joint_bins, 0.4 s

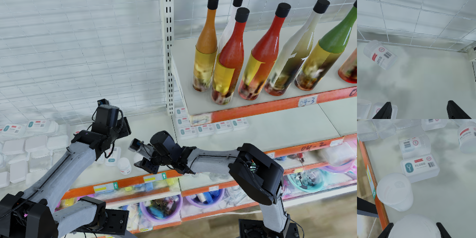R joints 62 118 72 8 -15 -9, 221 189 78, 14 79 -60, 98 -20 -4, 49. L joints -12 65 44 -27 -11 -29, 320 277 155, 68 6 -73, 29 -94 20, 65. Camera -112 27 885, 55 2 -83, 7 -100 2

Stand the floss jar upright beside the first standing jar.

131 143 128 144 129 128 12 120 176 163 104 95 71 174
